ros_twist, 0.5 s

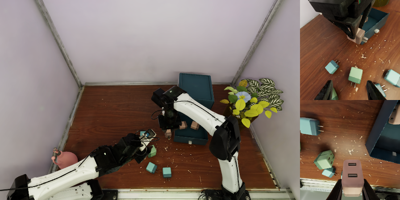R 282 -38 151, -8 1 -100, 14 -99 -2, 28. L 198 69 180, 60 -52 -61, -74 -66 -15, 51. Camera -122 48 893, 63 1 -78, 1 -100 0

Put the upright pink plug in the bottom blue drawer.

right_twist: {linear: {x: 0.024, y: -0.130, z: 0.013}, angular: {x: -0.16, y: -0.09, z: 0.43}}
right_gripper: {position: 0.013}
left_twist: {linear: {x: 0.000, y: 0.000, z: 0.000}, angular: {x: 0.00, y: 0.00, z: 0.00}}
left_gripper: {position: 0.051}
